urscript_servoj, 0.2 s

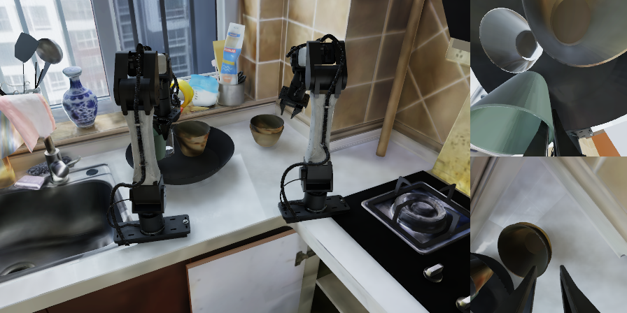R joints -10 99 79 -52 -10 19, 386 -267 324, 33 12 -94, -41 -87 -26, 33. L joints -10 97 80 -72 -1 17, 306 179 322, 2 2 -100, -45 -89 -3, 5. Camera -756 150 898, 83 -16 -53, -19 -98 0
servoj([-0.1673, 1.7285, 1.3868, -0.9115, -0.1756, 0.3301]) # right
rq_move(165) # right
servoj([-0.1786, 1.6978, 1.3972, -1.2511, -0.0235, 0.2931]) # left
rq_move(240) # left

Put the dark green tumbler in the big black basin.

servoj([-0.1611, 1.7321, 1.3492, -0.8512, -0.1709, 0.3429]) # right
servoj([-0.1533, 1.6866, 1.3260, -1.1825, 0.0225, 0.3186]) # left
rq_move(255) # left
